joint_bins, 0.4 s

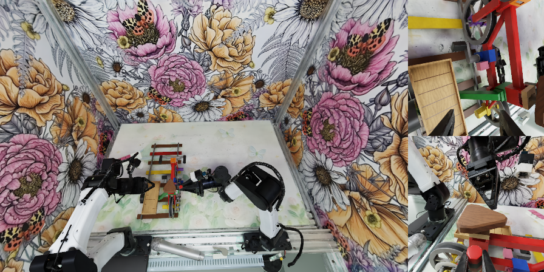R joints 41 113 35 82 -60 4, 201 65 159, -19 98 3, 98 19 2, 14. L joints 6 61 45 -58 39 7, 213 219 157, 29 -60 -74, -20 -80 57, 47. Camera -98 -26 885, 63 -1 -77, -3 -100 0

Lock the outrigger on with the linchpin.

132 132 130 132 134 132 0 128 128 128 128 128 128 130
